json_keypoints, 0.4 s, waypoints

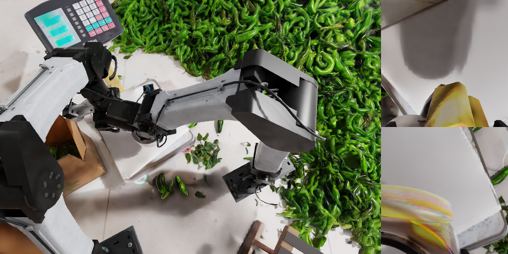R 270 -43 226, 38 -12 -92, -27 -96 1, 25. L 342 69 249, -6 3 -100, 96 -29 -6, 77. Camera -1 -19 830, 34 -17 -93, -46 -89 -1
{"right": {"points": [224.2, -29.2, 335.9, 275.5, -21.8, 225.4, 263.5, -64.9, 226.0]}, "left": {"points": [348.8, 65.1, 368.8, 388.4, 54.8, 246.0, 295.6, 82.9, 252.1]}}

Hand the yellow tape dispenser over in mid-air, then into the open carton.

{"right": {"points": [224.2, -29.2, 335.9, 274.6, -24.9, 225.4, 264.4, -61.8, 226.0]}, "left": {"points": [349.3, 60.6, 352.4, 387.6, 50.3, 231.7, 307.1, 73.1, 233.2]}}
